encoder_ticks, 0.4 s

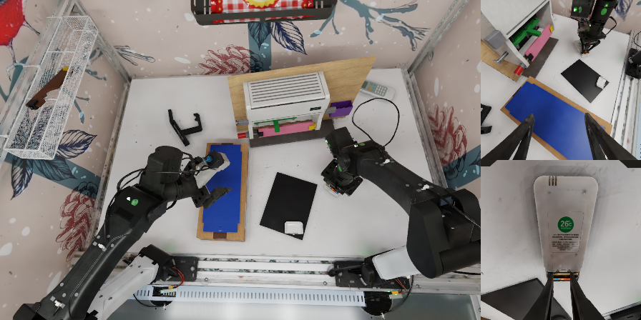R joints 17 95 56 -51 1 60, 261 -226 29, 1 -1 -100, -67 -74 0, 23. L joints -25 56 48 -37 26 23, 224 116 199, 39 -66 -64, -86 -50 0, 71. Camera 0 5 853, 39 8 -92, 3 -100 -8
2245,3124,2688,1466,2060,2725,23,1761,2686,2599,1624,2346,2314,71

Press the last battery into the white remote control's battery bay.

2251,3105,2689,1449,2066,2737,22,1761,2686,2599,1624,2346,2314,72
